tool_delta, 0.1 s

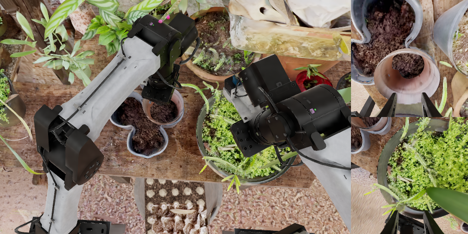R 153 575 174, -8 98 18, 89 -1 46, 36. L -35 662 305, -1 100 -1, 30 1 96, 36. Camera 797, 0 94 35, 100 0 0

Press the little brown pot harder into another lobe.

R500500500500500500501 L499483497491499500501
